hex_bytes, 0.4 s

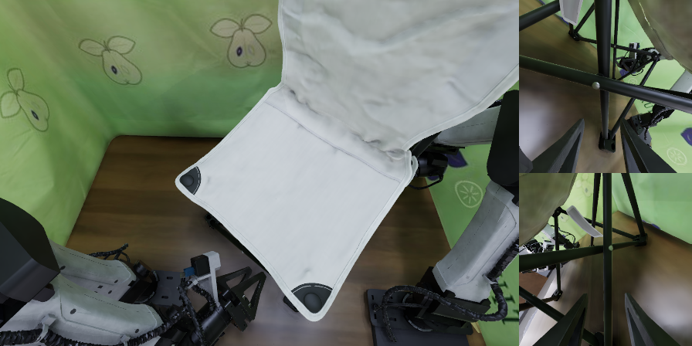R 212 530 304, -97 25 3, 17 54 83, 49. L -35 535 66, 66 23 71, 60 -74 -32, 49. Camera 620, -3 86 50, 100 4 0

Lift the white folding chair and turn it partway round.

80F85E8A77CF7FE7E17CD7D986B89D7D27DB7BF7C3
